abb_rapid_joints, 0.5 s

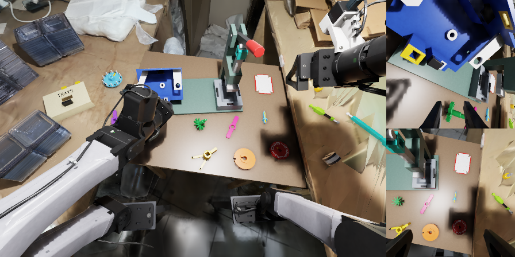R joints -13 76 99 -84 -5 -13, 276 -277 308, 49 -1 -87, 1 -100 2, 92. L joints -29 69 37 -5 -5 -64, 323 77 130, 74 -29 -61, 30 -67 68, 28. Camera 32 10 599, 41 -4 -91, -6 -100 1
T_ROB_R: MoveAbsJ [-12.9,76.1,99.2,-83.6,-4.9,-12.6], vmax, fine, tool0;
T_ROB_R: g_MoveTo 92.0;
T_ROB_L: MoveAbsJ [-29.0,68.9,36.6,-4.9,-5.2,-64.2], vmax, fine, tool0;
T_ROB_L: g_MoveTo 28.3;

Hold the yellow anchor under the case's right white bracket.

T_ROB_L: MoveAbsJ [-37.3,63.7,27.3,1.5,-3.3,-44.1], vmax, fine, tool0;
T_ROB_L: g_MoveTo 48.2;
